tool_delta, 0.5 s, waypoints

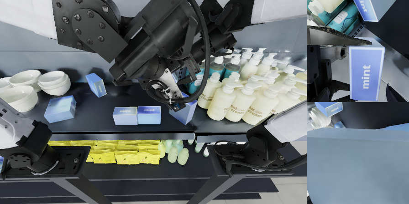R 46 196 365, -80 60 -8, 56 70 -44, 84. L 32 169 334, 33 49 80, -78 62 -6, 71. Camera 404, 1 66 75, 100 -1 0

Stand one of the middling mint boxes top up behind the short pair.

R500500500500500500496 L507521546495505505501
